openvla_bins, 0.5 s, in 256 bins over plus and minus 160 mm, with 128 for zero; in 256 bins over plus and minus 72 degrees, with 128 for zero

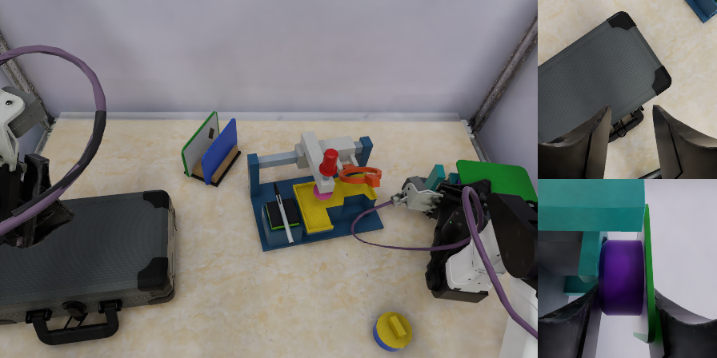R 443 21 795, 43 -70 58, 4 -62 -78, 34. L -273 34 468, 30 -16 94, 91 34 -23, 38. Camera 719, 2 -61 -79

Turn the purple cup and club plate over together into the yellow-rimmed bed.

128 123 121 128 128 128 0 128 128 128 128 128 128 113
